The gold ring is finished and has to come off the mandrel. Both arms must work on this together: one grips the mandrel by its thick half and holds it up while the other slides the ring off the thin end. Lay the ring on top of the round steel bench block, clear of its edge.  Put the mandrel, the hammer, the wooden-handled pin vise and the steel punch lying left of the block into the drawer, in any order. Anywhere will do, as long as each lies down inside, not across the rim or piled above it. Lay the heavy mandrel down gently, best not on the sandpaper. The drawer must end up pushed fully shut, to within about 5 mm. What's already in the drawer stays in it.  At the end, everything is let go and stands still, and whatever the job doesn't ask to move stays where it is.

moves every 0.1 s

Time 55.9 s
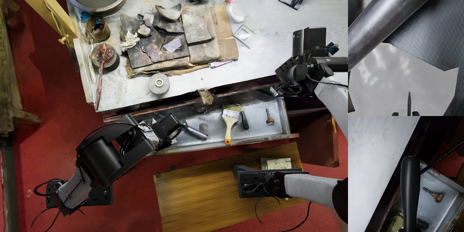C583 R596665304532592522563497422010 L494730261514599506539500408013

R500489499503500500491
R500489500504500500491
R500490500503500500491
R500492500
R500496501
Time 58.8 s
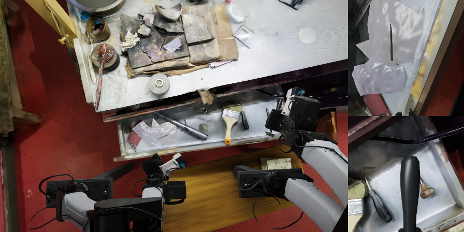C583 R595694278512591539596499471010 L487720242494579561537559428004

R490540511510471499491 L480495495532488506493
R492524515511477499491 L480493500525490504500
R493522518513478499491 L478491500525491505500
R493523521514478499491 L476491499526491506500
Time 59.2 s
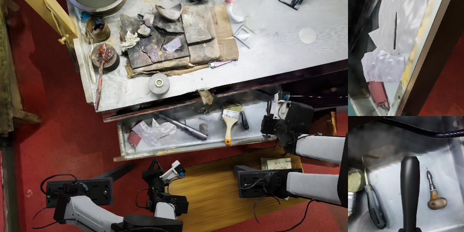C583 R593706279503591542600500492010 L485722238486564576540574446000

R493522514510482500491 L480492499523493506500
R492525511509483500491 L478491496524494508500
R493522517512485500491 L477487497525494509500
R494521514510487500491 L481488499522495508500
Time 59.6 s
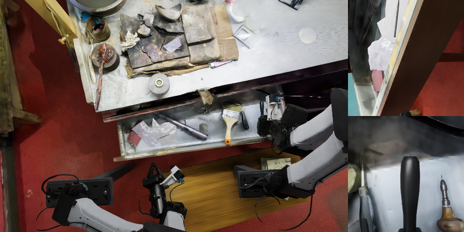C583 R592718279497590543600501505010 L483727234480548585540584462000

R494518513509490500491 L479488499523496509500
R495512515509492500491 L480486500522496510500
R495514512507494501491 L481489500522496511500
R494512504504495501491 L484485502518498509500
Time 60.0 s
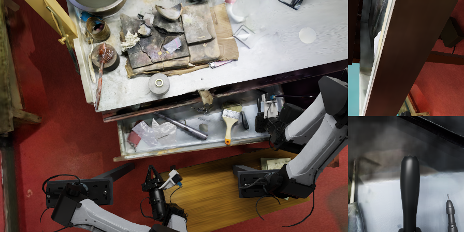C583 R593724285496587549599499511010 L480731231475534591538590477000

R493509500503496502491 L485483505515498509500
R492508498502497502491 L488484507512498508500
R492509495501497502491 L489488508510499508500
R492509494500498502491 L490490508509500507500
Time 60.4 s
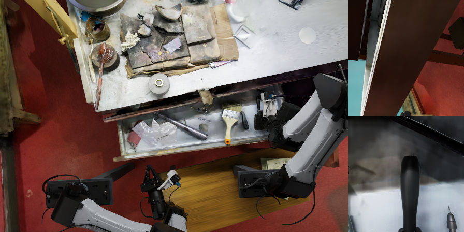C583 R593726287496586551599498511010 L478732232472526592536592485000

R492509494500498502491 L492490508508500507500
R492509495500498502491 L493491507508500507500
R492509494500498503491 L493491507507500507500
R492506492499498503491 L493488507507501507500
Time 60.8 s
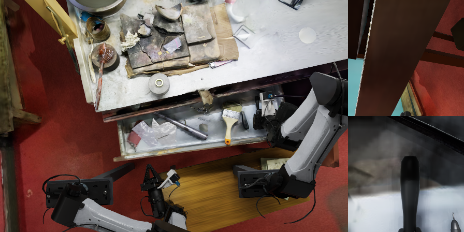C583 R593728288496586551599497512010 L477734232472524593536592487000

R492503491499498503491 L493485507506501508500
R492503491499498503517 L494484506506501507500
R492503491499498503517 L495484506505500507500
R492503491499498503514 L495485505505500507500
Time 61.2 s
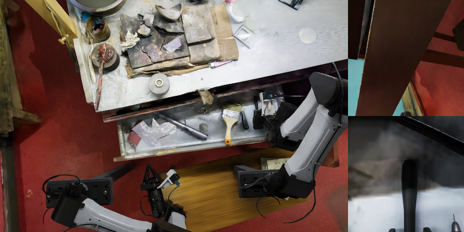C583 R593729288496585552599498512025 L477734233472523593536593488000

R493503490498499502500 L494485505505500507500
R494501491 L494486505504500506500
R496501494 L495489504503500505500
R498500497 L498493503502500503500
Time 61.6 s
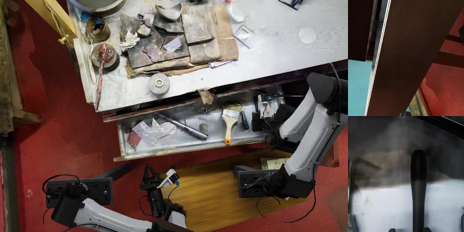C583 R591729286494586551599499513025 L477731233472519594532594491000

L499495501
L499498500
hold
hold
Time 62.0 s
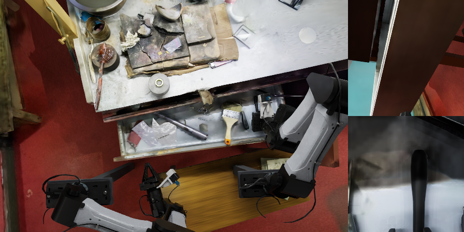C583 R591729286494586551599499513025 L476730234471517594531595492000

hold
R500486496 L499501508
R501472493 L498501516
R502459492 L498501521
R504453495 L501504521
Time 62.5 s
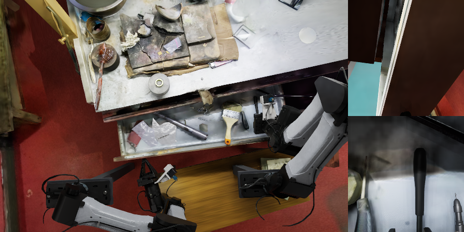C583 R591720284494586551599499513025 L473729239469514594527596494000

R504457492 L506506517498502496500
R503462484 L508506520497503495500
R502465478496498501500 L507506528498503495500
R501468475494498501500 L506506536499503495500
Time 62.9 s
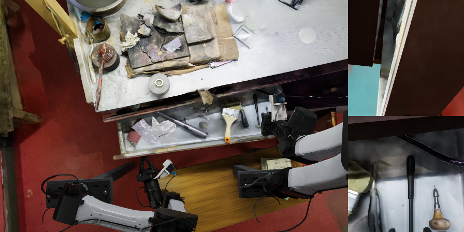C583 R592704282495583555599498512025 L472729243467516593527596493000

R500471475493498501500 L505506545500504496500
R497475472492498502500 L504506549500505496500
R495490473490498503500 L507506537500505495500
R495501477490498503500 L507506538501504494500
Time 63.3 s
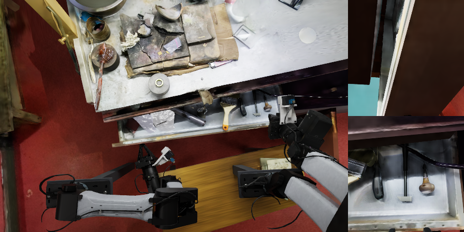C583 R593694278495583556599498512025 L470729255468516593526596492000

R495508483490498503500 L506506540501504495500
R498504491494498501500 L508506533501503493500
L507506538501501492500
R502497502 L507505538501501493500
